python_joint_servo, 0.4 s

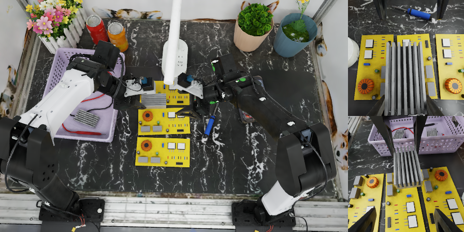R joints 21 103 72 -31 -51 -49, 329 -30 134, -3 82 -57, 99 -4 -11, 76. L joints -17 104 80 -52 37 68, 334 91 131, 1 -63 -78, -100 -1 0, 44. Camera -2 -3 895, 35 -1 -94, 2 -100 2
right.servo_j([0.367, 1.801, 1.250, -0.536, -0.882, -0.852])
right.gripper.move(0.076)
left.servo_j([-0.295, 1.817, 1.401, -0.913, 0.643, 1.183])
left.gripper.move(0.044)

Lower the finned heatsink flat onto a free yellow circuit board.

right.servo_j([0.391, 1.811, 1.285, -0.490, -0.876, -0.886])
left.gripper.move(0.000)
